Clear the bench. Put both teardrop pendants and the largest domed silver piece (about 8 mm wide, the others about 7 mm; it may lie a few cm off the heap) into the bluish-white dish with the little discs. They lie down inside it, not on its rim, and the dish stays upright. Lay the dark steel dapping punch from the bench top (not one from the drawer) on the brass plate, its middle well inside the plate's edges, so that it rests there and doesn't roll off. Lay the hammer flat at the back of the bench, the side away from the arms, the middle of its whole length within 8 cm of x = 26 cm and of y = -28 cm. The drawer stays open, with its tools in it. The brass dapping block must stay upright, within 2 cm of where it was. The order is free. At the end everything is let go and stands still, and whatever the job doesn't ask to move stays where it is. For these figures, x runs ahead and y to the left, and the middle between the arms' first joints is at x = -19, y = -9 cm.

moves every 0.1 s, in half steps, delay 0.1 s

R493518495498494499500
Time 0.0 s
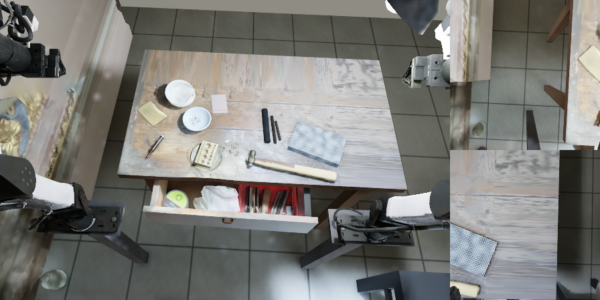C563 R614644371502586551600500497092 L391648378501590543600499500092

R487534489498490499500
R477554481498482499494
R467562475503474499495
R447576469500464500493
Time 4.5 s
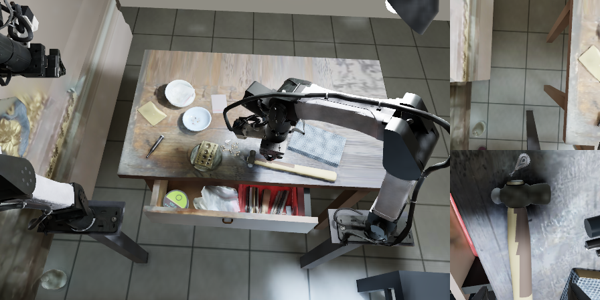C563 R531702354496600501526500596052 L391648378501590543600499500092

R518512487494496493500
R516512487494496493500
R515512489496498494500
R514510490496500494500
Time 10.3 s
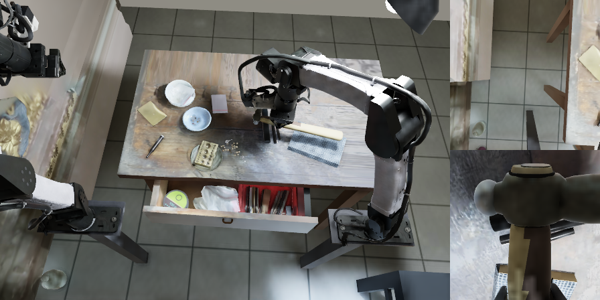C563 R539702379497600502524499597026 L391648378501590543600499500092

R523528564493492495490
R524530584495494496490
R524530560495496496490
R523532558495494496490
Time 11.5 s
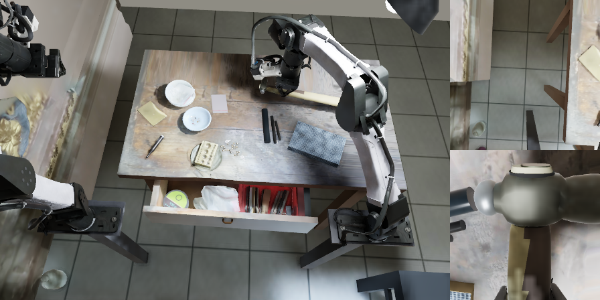C563 R546706410497600501522499597026 L391648378501590543600499500092

R511560511494496498490
R509560504494496498490
R513564499491498495490
R515562493489498494490
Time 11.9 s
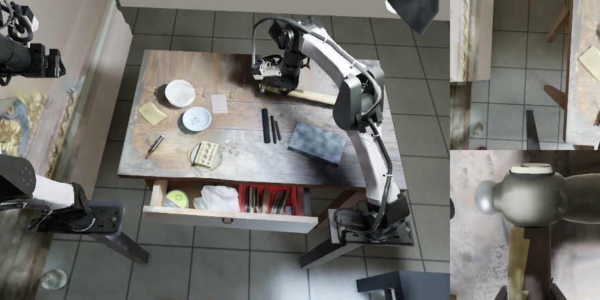C563 R546710412497600502521499598026 L391648378501590543600499500092

R514556497491498495490
R515562493489498494490
R515564493489498494490
R515564493489498494490
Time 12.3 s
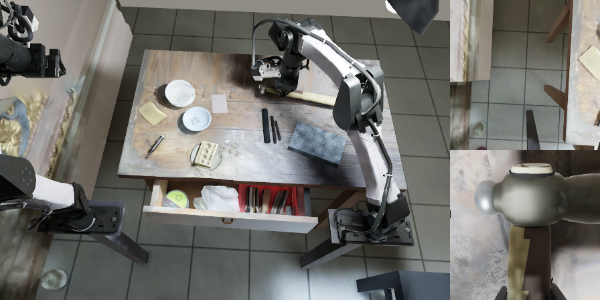C563 R546711413497600502521498598026 L391648378501590543600499500092

R516562491489498494490
R516560491489500494490
R516556491489500494490
R515552493491500495490
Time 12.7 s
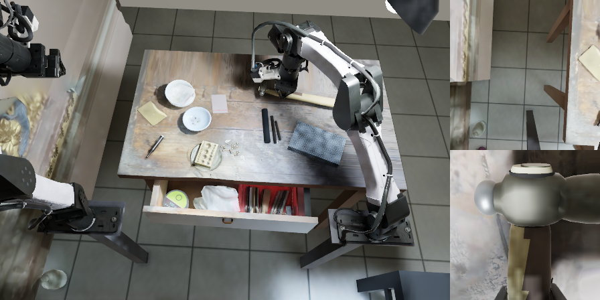C563 R546713413497600502521499598026 L391648378501590543600499500092

R515550493491500495490
R516550491489500494490
R516546491491500495490
R515546493491500495490
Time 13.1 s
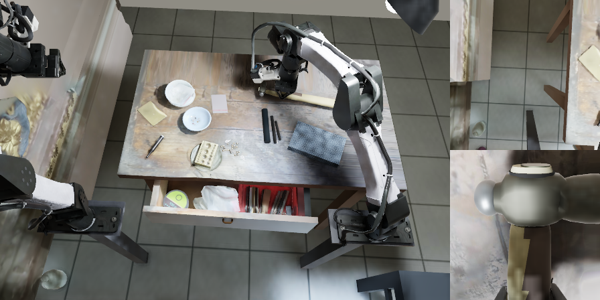C563 R546714413497600502521499598026 L391648378501590543600499500092

R515540493491498495490
R512526496493498497490
R507512498
hold
